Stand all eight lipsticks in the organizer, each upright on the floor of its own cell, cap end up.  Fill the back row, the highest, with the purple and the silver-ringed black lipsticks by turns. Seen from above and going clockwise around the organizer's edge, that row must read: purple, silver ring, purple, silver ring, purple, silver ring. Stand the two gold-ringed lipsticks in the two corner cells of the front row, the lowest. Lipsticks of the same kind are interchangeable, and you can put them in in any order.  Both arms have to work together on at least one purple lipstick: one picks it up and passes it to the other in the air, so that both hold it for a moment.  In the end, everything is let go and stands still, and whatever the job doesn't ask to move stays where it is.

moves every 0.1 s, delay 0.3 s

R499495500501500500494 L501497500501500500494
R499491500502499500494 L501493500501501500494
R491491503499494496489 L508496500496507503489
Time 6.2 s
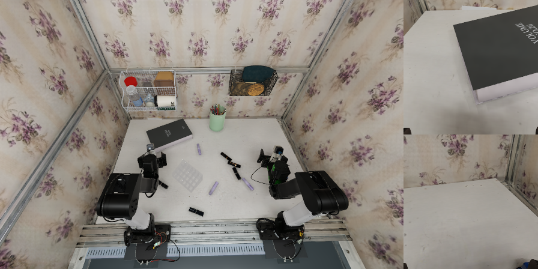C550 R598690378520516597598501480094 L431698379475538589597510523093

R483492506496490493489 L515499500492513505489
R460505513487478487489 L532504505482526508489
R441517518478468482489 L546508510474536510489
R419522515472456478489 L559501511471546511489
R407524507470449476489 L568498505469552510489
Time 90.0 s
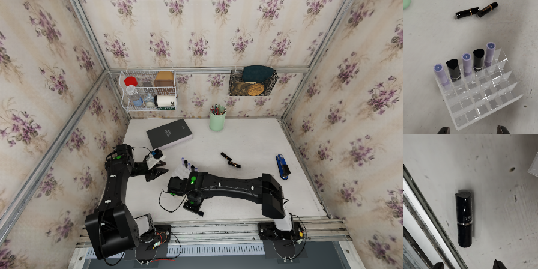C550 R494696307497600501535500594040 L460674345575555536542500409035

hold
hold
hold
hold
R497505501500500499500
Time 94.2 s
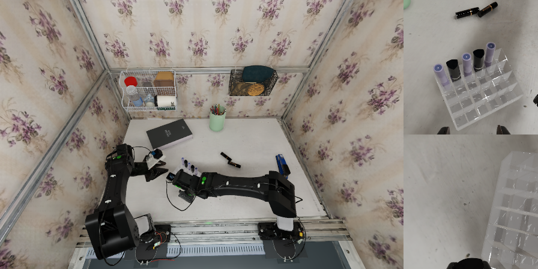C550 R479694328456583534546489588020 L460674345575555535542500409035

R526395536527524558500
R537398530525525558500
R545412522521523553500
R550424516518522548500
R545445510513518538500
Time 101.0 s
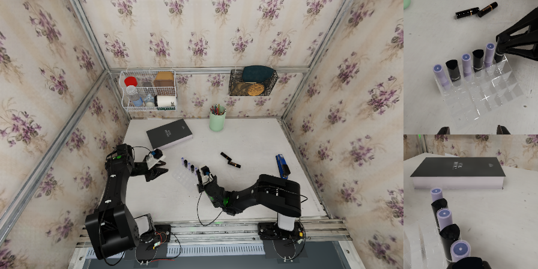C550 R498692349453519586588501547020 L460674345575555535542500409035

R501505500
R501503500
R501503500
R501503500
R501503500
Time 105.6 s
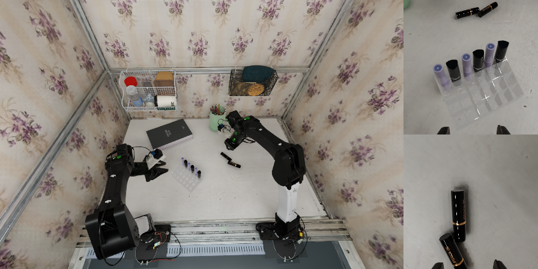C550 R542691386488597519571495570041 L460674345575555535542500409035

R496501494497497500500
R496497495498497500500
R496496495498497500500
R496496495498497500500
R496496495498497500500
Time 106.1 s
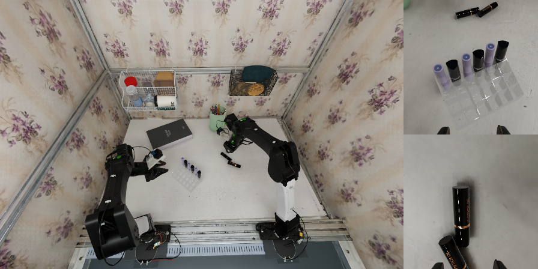C550 R543697385490599512571498571041 L460674345575555535542500409035

R496496494498497500500
R497497495498497500500
R499498496
R499499497
R499500498
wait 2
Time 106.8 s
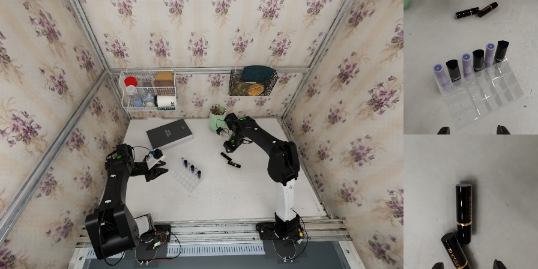C550 R542696384490599510569499572041 L460674345575555535542500409035

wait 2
R496504504499500499500
R494509507498501498500
R490521511494501494500
R488531511491501491500
R489541509489501489500
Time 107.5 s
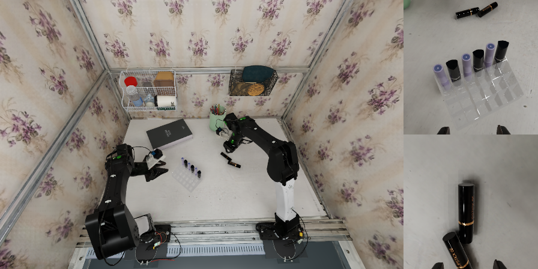C550 R541697385490599510569500573041 L460674345575555535542500409035

R493547503488502487500
R501541497490503488500
R505532496494503490500
R508519495497503493500
R507510498500503496500
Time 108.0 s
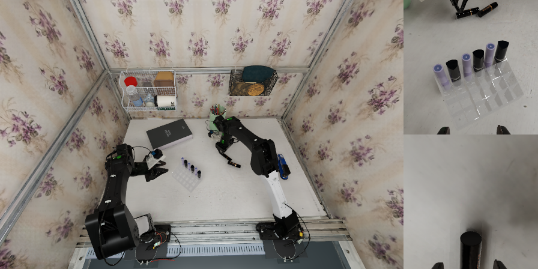C550 R533712390497600499566502575041 L460674345575555535542500409035

R507507499500503497500
R507506499500503497500
R506503500500503497494
R506503500500503497494
R506503500500503497489
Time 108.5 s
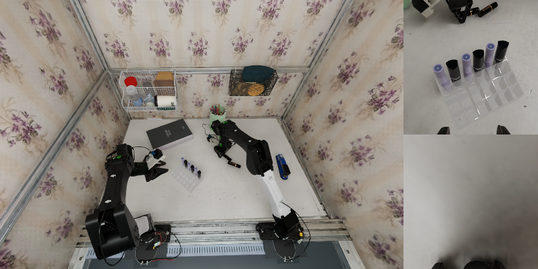C550 R534718389502600495567503574041 L460674345575555535542500409035

R506503500500503497489
R506503499500502497489
R505503499500501498489
R504503498499501499489
R503502498499501499490
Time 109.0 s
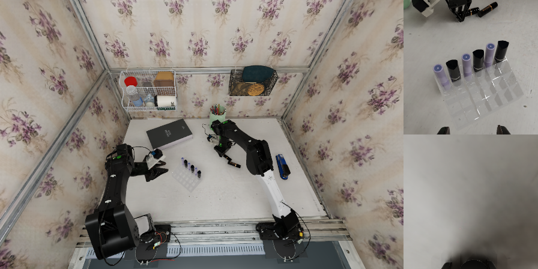C550 R534718389503600495568501573026 L460674345575555535542500409035

R502502497499500500490
R501502497499500500494
R501502497499500500494
R501499498499500500494
R501496498500500500504
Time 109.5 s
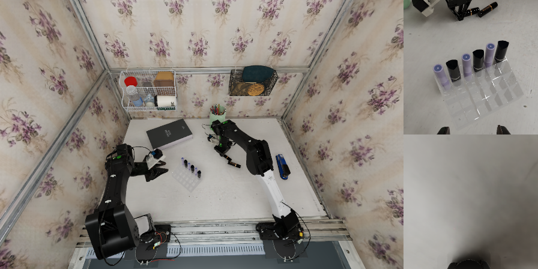C550 R535718390504600496569500573019 L460674345575555535542500409035

R500482500503500502500
R499468502506500504500
R498451504509500506500
R496434507513500508500
R495421508516500509500
R496418505517499510500
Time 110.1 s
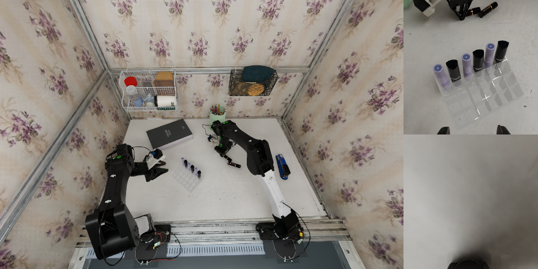C550 R535717389504600496569500573019 L460674345575555535542500409035

R499421501516499509500
R501426498515499509500
R501433499515500508500
R500438500515500508500
R492449512519501507500
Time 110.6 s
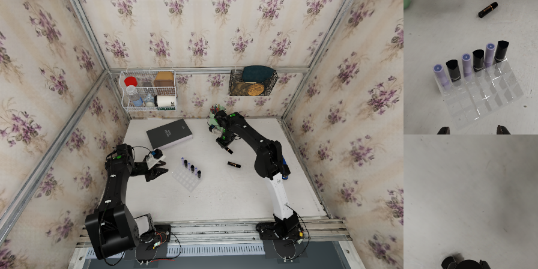C550 R534695391495599512569495572019 L460674345575555535542500409035

R484458522523501507500
R466462534532502509500
R448460541539502512500
R428450537546502517500
R417438533551503522500
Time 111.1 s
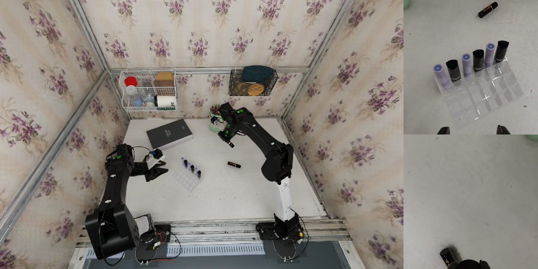C550 R533681393490595529570487570019 L460674345575555535542500409035

R415427517552505529500
R417417507552506534500
R427408491549508541500
R434400480547508546500
R450397465543509551500
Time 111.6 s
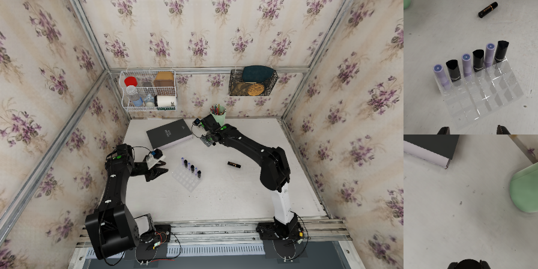C550 R506681396479575563571467563019 L460674345575555535542500409035

R461395454539509555500
R480396443533509560500
R494398436528509564500
R513407430521507565500
R525415427516506565500
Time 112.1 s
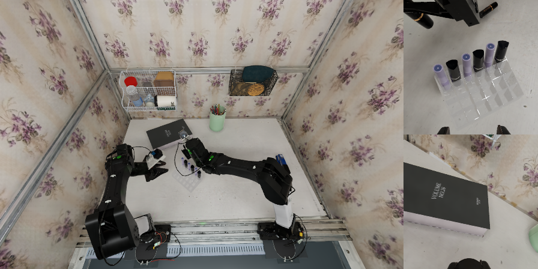C550 R481669380460531586584473548019 L460674345575555535542500409035

R533433429510502557500
R536448433506500549500
R533464445502498536500
R527474456501497526500
R520478472500497519500
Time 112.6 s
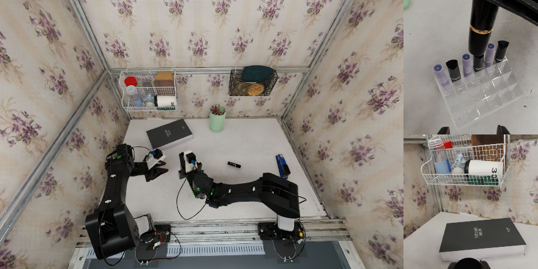C550 R480656350455492589588512546019 L460674345575555535542500409035

R514482483500498513500
R510479492501499512500
R508475495501500511500
R507473497502500511500
R506474497501499510500
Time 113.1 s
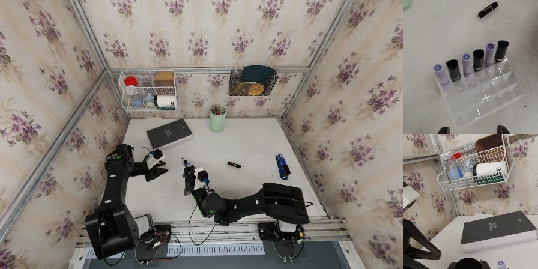C550 R486659335453486587583525549019 L460674345575555535542500409035

R506475497502499510500
R506475497501499510500
R505478497501500509500
R503485498501500506500
R501493499
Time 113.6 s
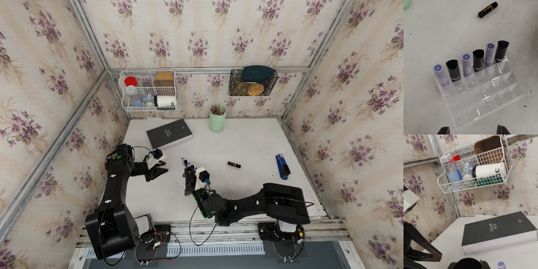C550 R487657335454485587583528549019 L460674345575555535542500409035

R499498500
hold
hold
hold
R496512501500500495500
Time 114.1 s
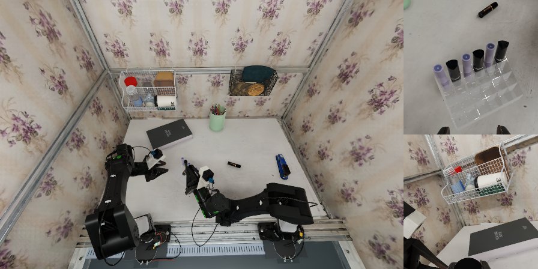C550 R488652334455480587580534549019 L460674345575555535542500409035

R495524502499500492500
R493538502499500488500
R492552503498500484500
R493562503498500481500
R496563503498500481500
R499562503498500481500
R501560503498500482500
R503557503498501483500
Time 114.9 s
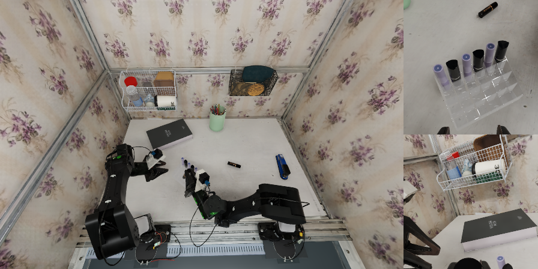C550 R486665334453487587584524549019 L460674345575555535542500409035

R504553502498501484500
R505542502498500487500
R505532502499500489500
R504523502499500492500
R503520502499500493500
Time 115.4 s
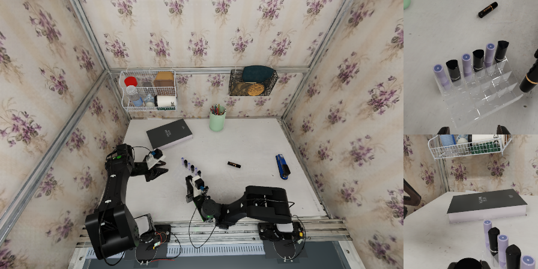C550 R486680334452496588587512548019 L460674345575555535542500409035

R503519502499500494500
R503519502499500494500
R503518501499500494500
R503519501499500494500
R503516501499500494500
R502510501500500496500
R500503500
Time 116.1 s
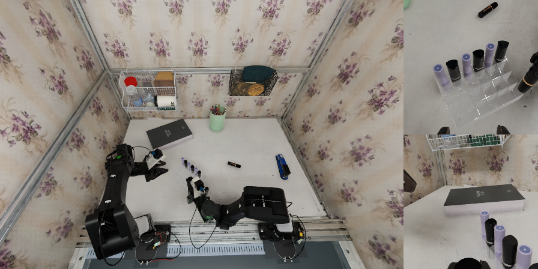C550 R487683334452499588587509548019 L460674345575555535542500409035

R500501500
R500500501
hold
hold
hold
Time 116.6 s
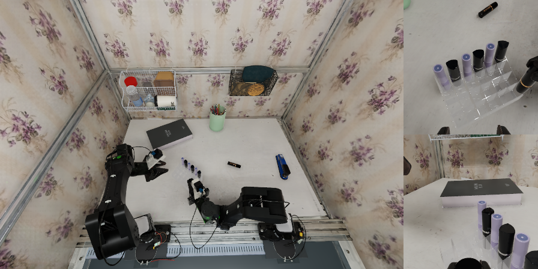C550 R487687334452501588588505548019 L460674345575555535542500409035

R500498501
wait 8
R500502500499500501500
R500505500498500502500
R500508500
R500509500498500501500
R500509500498500500500
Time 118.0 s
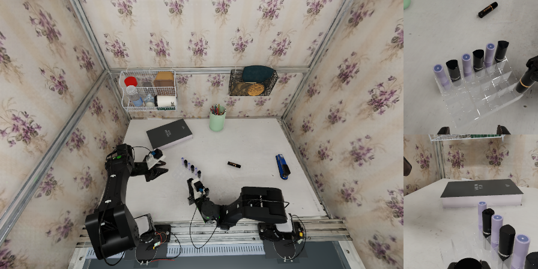C550 R487687335452501588587505548019 L460674345575555535542500409035

R500508500
R500509500498500500500
R500511500498500499500
R500507500
R501508500
